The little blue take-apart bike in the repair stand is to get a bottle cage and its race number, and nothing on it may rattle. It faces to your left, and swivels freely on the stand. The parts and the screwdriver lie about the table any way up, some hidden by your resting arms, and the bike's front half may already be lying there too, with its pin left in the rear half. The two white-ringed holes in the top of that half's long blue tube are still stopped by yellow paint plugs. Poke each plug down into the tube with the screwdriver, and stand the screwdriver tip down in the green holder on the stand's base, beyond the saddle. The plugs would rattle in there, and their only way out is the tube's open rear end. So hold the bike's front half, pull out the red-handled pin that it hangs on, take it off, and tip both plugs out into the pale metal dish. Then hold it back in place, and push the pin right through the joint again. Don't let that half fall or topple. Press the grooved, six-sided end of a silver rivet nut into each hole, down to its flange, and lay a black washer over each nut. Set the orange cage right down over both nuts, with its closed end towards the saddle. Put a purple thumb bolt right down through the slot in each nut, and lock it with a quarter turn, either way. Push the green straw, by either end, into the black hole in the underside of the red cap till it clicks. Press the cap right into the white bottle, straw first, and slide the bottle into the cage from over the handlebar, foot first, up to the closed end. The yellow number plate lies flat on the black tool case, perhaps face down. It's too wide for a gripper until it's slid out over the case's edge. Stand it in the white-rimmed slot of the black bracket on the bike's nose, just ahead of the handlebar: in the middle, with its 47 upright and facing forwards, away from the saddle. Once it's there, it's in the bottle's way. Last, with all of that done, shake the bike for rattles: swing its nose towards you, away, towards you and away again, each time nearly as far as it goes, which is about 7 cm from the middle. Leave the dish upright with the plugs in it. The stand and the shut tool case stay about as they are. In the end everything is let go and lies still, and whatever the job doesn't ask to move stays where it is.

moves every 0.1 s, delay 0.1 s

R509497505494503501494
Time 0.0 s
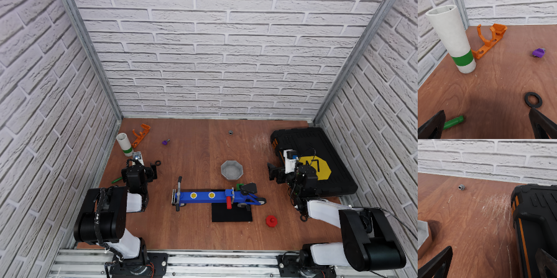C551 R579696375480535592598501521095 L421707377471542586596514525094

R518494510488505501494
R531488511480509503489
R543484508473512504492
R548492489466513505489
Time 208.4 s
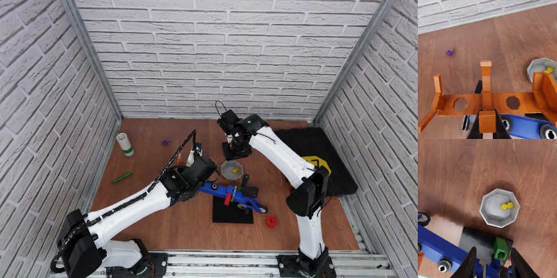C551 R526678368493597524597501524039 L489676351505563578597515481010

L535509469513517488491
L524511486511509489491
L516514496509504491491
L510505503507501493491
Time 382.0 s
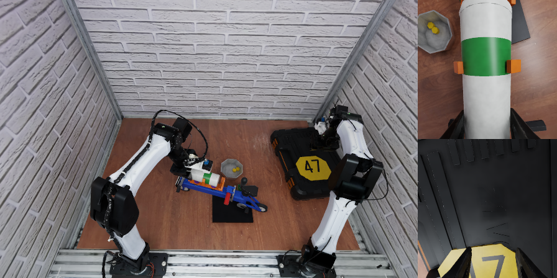C551 R627695391501598521600501492050 L487682352534594497468509406047

L501500496
L501500497
hold
hold
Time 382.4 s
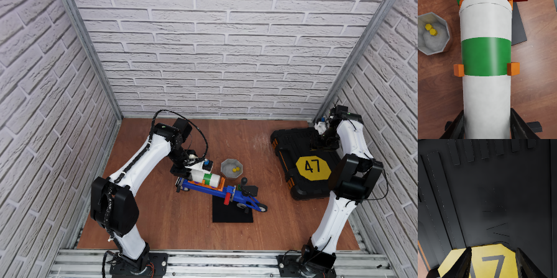C551 R627695391501598521600501492050 L487682350535594495468507405047

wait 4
L501500500
L502500499501499500490
L504500498501498500490
L506500498501496500490
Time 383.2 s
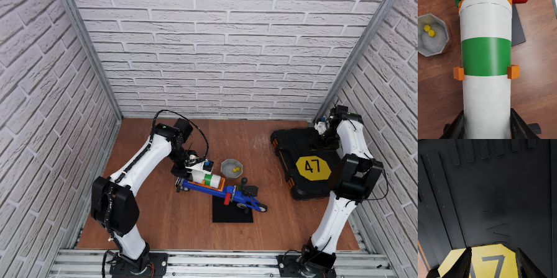C551 R627695391501598521600501492050 L488682350535594494469506405047

L506500498502497500490
L506500499502497500490
L505499499503498500490
L506499499
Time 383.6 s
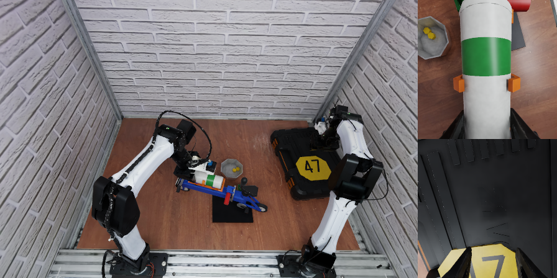C551 R627695391501598521600501492050 L491683349535593494470505405047

L503499500
L503499500
L503499501
L503499501
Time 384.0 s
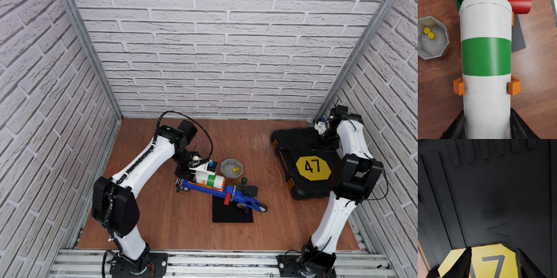C551 R627695391501598521600501492050 L491683349534594494472505404047

L503499501
L503499501
L502500500
L502500500
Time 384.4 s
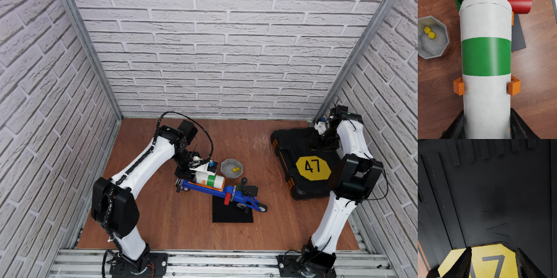C551 R627695391501598521600501492050 L491683348534594496472506404047

hold
hold
hold
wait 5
R499508500500498500500 L501500500500500499516
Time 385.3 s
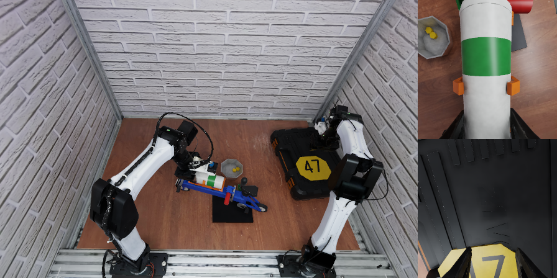C551 R627695391501598521600501492050 L491683348534594497472507404047

R497517500 L502500500499500499516
R496520499500497500500 L501500500499500499514
R497515502502497500500 L494500501
R498505505504497499500 L491501502499498503500
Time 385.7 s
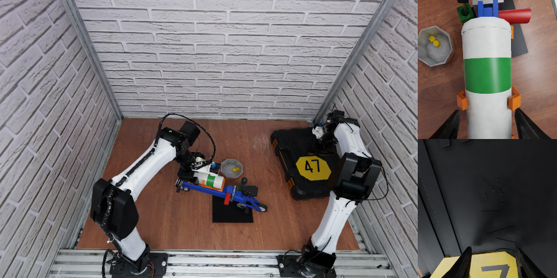C551 R626703389499599517600502492050 L494682348537593497470509405061

R498501506505498499500 L491501501499498503500
R498500505504498499500 L492488500499499503500
R498499504503498499500 L493474500499499503500
R497500500502498500500 L493462500503499500500
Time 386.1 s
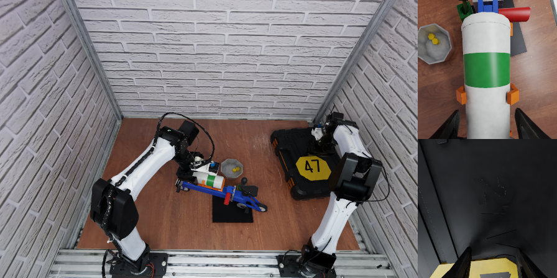C551 R626703390500598520600501492050 L493679349537593497471508405061

R496500495 L490459496505500499500
R495500491 L484461490508500496500
R495500487 L482454487513500492500
R493500479 L487462489512501493500
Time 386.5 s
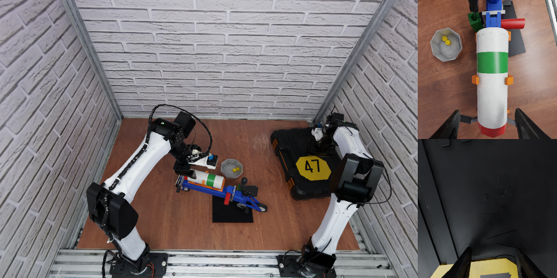C551 R626703389501597522600501493050 L491670349539592502473514405061

R492500473 L494476491508502495500
R491501468 L500494495502503498500
R492501467 L501501499
R492501469 L501502499
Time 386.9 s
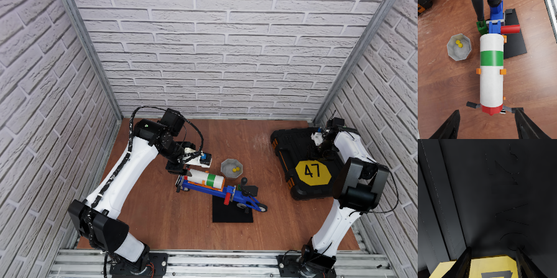C551 R623703381500597522600501494050 L488661347544589510474523406061

R492501469 L500502499
R494501471
R495501473
R497501476
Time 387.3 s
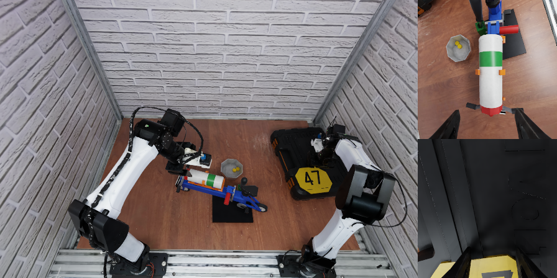C551 R620703373500597523600501494050 L488662347545589509473523407061

R498501478
R498501480
R498501481
R499501485
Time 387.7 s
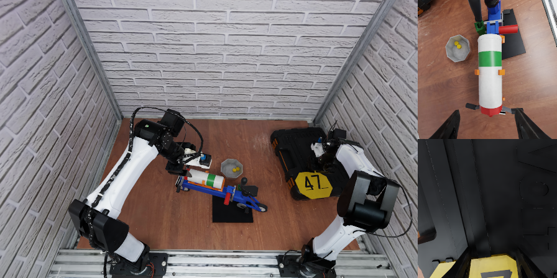C551 R619703367500597523600501495050 L488662346545589509473523407061

R501501489
R502494495
R503489498
R503484500
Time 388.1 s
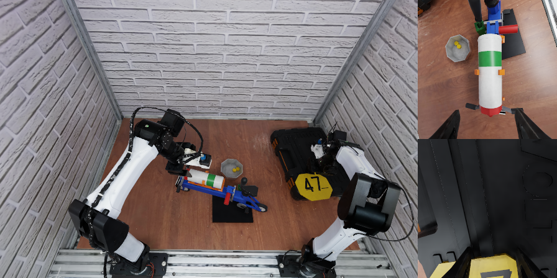C551 R618703366500598522600502495050 L488662346545589509473523407061

R504485502
R504487503
R504490501
R504490502
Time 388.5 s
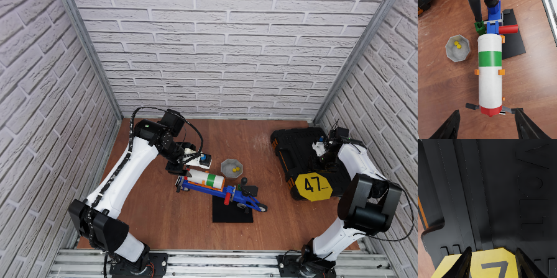C551 R619699367500597522600502495050 L488662346545589509473523407061

R504490504
R504492503
R504493503
R503496501
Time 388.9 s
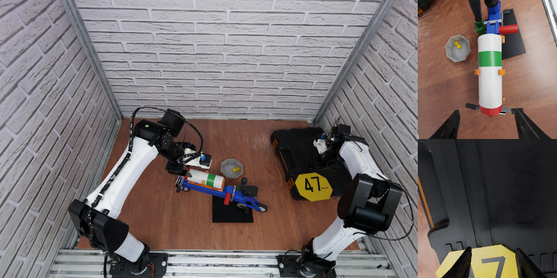C551 R619696368500597523600501495050 L488662346545589509473523407061

R503498501
R503499500
R503500500
R504499501
